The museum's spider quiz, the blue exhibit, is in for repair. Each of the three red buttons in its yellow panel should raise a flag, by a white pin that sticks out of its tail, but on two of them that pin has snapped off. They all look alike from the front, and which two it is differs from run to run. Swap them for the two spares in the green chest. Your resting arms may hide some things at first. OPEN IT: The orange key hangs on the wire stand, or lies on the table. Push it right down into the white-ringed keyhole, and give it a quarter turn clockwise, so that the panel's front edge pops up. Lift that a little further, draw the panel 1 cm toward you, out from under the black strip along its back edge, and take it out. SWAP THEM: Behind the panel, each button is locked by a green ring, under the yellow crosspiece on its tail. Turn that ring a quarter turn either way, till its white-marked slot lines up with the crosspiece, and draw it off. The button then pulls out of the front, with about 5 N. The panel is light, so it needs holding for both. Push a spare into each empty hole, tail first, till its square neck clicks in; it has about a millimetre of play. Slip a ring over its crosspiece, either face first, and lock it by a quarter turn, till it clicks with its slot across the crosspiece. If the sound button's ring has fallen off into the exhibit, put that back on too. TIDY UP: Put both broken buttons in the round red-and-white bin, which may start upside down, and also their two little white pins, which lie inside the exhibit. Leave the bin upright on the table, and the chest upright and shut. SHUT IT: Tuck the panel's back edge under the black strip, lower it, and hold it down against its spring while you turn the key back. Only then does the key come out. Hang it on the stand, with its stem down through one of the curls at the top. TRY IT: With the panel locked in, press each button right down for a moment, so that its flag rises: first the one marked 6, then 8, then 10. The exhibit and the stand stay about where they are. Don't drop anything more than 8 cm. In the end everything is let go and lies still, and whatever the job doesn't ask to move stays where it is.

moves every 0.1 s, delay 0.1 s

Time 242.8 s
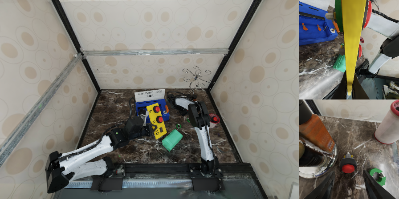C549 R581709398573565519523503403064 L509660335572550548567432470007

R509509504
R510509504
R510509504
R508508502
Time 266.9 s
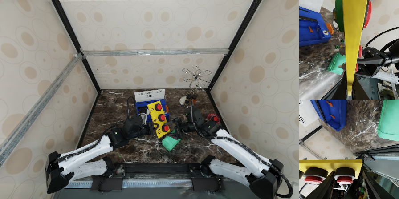C549 R523662331421558519527560424063 L512654334578543547560427466007

R505492495 L490522502497497509493
R505492496 L492520501497498508493
R504492497 L494517500498499506493
R502495498 L497512499499500504493
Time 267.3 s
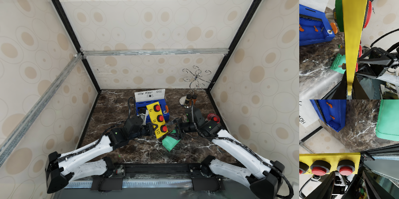C549 R524661331422559519527560424063 L510657335574547548565430469007

R500498498 L499509500
R499500498 L499507499
L500505499
L500503500
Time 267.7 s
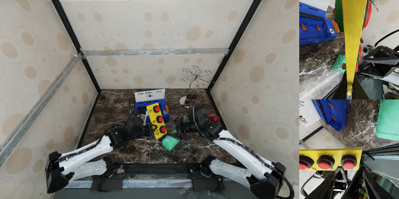C549 R525661330422559520527560425063 L509660334572550548567432470007

hold
hold
hold
hold
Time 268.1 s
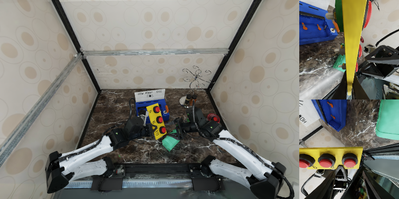C549 R525661330421559519527560425063 L509660334572550548567432470007

hold
R503502504501497496500
R507504507502494492500
R512510513503490487500 L501498500
R517518514503487483500 L501498500
R521526515502484479500 L501498500
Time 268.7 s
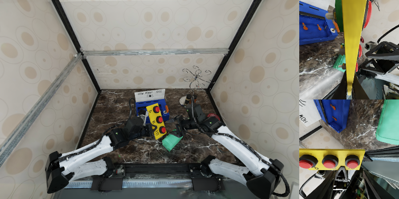C549 R526660333423562518532561427063 L509660335572550548567432470007

R524530513502483478500
R527534514502482478500
R530537514502482477500
R523529508502486482500
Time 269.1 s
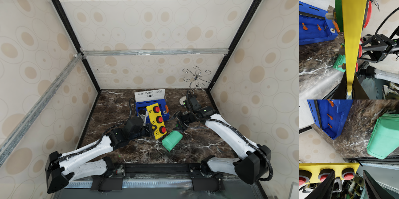C549 R531666341434574510552555434063 L509660335572550548567432470007

R523530509502486482500
R525531512503486482500
R523528513502489484500
R525532515501489482500
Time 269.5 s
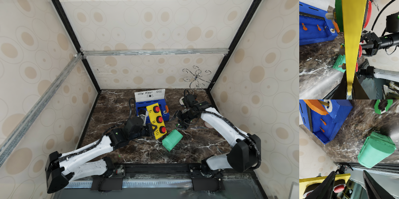C549 R538674347447584504569547445063 L509660335572550548567432470007

R526534515502488481500
R524530514502490483500
R526534515501489482500
R527535517502488481500
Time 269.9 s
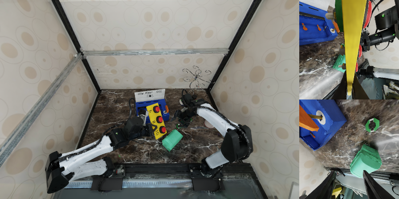C549 R543683352458591502581538454063 L509660335572550548567432470007

R524531515502490483500
R525534516502489482496
R525533517502488481500
R523530515502490483500
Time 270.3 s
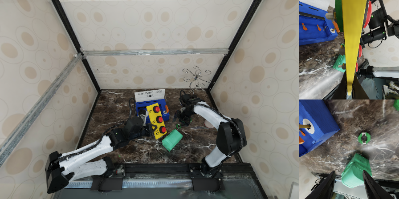C549 R548691357471596500589527464060 L509660335572550548567432470007

R521529514502490483500
R519525511502491484500
R518525510501492485500
R516523508501493486500
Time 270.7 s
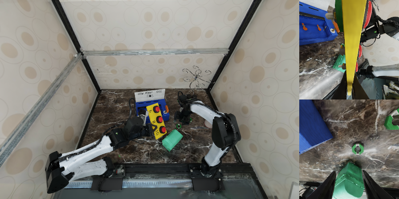C549 R552698362483599501595516474059 L509660335572550548567432470007

R513517505500495489500
R512514504500495490500
R510514502499496491500
R510515502499496491500
